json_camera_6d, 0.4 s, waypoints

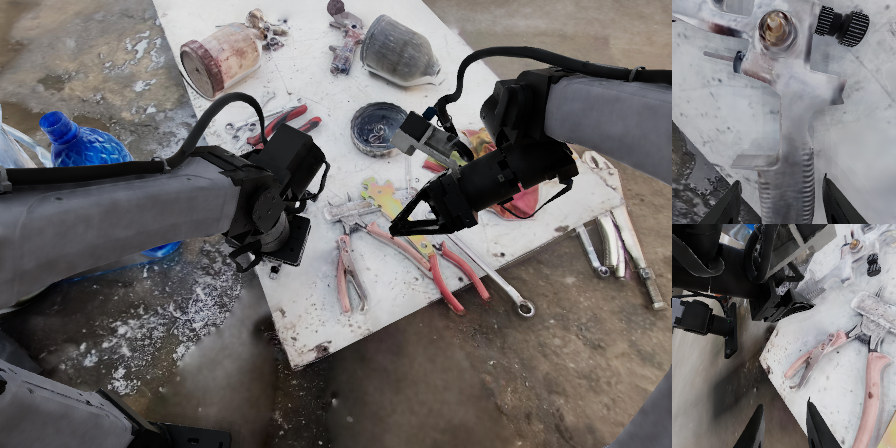R 83 1 502, -81 43 40, 32 -25 92, 27. L -94 30 604, -3 23 97, 96 27 -3, 56. Camera 562, -5 -46 -88
{"right": {"position": [0.083, 0.001, 0.502], "rotation": [-0.494, -0.867, -0.063, 0.317, -0.247, 0.916], "gripper": 0.027}, "left": {"position": [-0.094, 0.030, 0.604], "rotation": [0.271, -0.934, 0.232, 0.962, 0.271, -0.031], "gripper": 0.056}}

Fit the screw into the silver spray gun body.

{"right": {"position": [0.084, 0.001, 0.501], "rotation": [-0.488, -0.871, -0.056, 0.316, -0.236, 0.919], "gripper": 0.028}, "left": {"position": [-0.094, 0.023, 0.564], "rotation": [0.285, -0.920, 0.270, 0.958, 0.283, -0.050], "gripper": 0.056}}
